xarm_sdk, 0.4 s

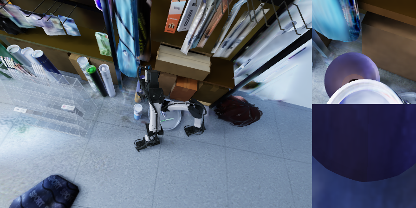R 398 198 243, 83 56 -2, 56 -83 0, 66. L 343 181 452, 74 -7 -66, -10 -100 0, 65. Camera -112 366 1193, 35 -24 -91, -29 -95 14
right.set_servo_cartesian([397.6, 198.2, 242.6, 175.8, -89.0, 38.0])
right.set_gripper_position(607)
left.set_servo_cartesian([342.7, 181.2, 452.5, 179.9, -48.4, -5.5])
left.set_gripper_position(605)

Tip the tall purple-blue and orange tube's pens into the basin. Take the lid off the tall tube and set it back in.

right.set_servo_cartesian([404.5, 185.5, 224.9, 169.8, -88.1, 40.6])
right.set_gripper_position(413)
left.set_servo_cartesian([364.9, 179.8, 438.2, 180.3, -45.5, -5.3])
left.set_gripper_position(557)
